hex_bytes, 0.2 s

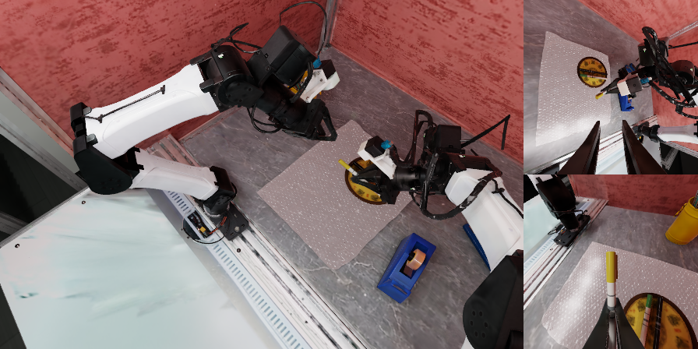R 220 603 323, -73 60 33, 44 6 89, 7. L 121 461 347, 74 67 -4, 51 -60 -62, 29. Camera 738, -1 87 49, 100 2 0

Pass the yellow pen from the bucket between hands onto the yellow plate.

7718D67FE773721875FFF8037FB8068017FA7F2AEA
